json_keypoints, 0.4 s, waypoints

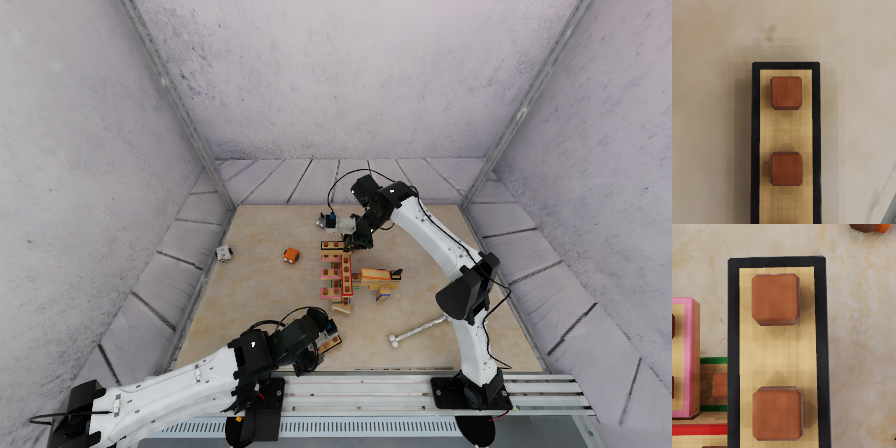R 356 28 221, 0 49 -87, 100 1 0, 31. L 102 118 77, 24 -44 -87, -88 -48 0, 57. Camera -43 62 784, 65 0 -76, 0 -100 0
{"right": {"points": [356.5, -31.1, 325.1, 330.7, 28.0, 220.7, 381.7, 28.4, 220.8]}, "left": {"points": [73.1, 170.3, 180.6, 68.0, 99.1, 76.9, 135.1, 136.0, 76.5]}}

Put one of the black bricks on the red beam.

{"right": {"points": [355.7, -29.6, 325.0, 347.0, 28.8, 220.0, 367.0, 28.9, 220.3]}, "left": {"points": [73.1, 170.3, 180.6, 67.8, 98.9, 76.9, 135.4, 136.0, 76.5]}}
